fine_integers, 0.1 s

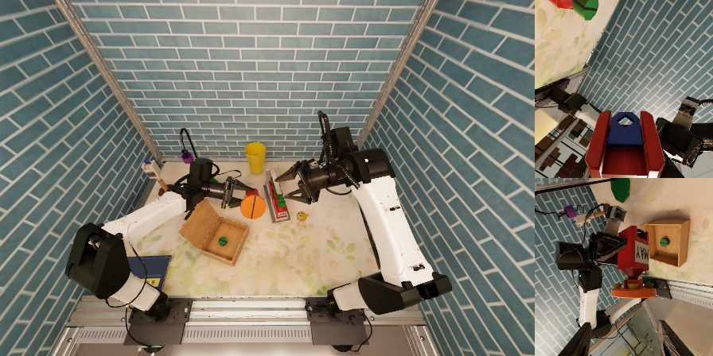R 262 -113 375, 17 79 -59, -42 -49 -77, 61. L 309 -4 263, -8 -98 -19, 56 -20 80, 46. Camera -58 -60 801, 64 -1 -77, -1 -100 1
26224,-11315,37455,-21327,5679,595,6080,30931,-383,26292,17274,4718,-5093,4624

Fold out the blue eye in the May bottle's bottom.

28585,-8983,39650,-19392,4977,2874,6024,31706,-273,25975,17622,605,-1334,3570
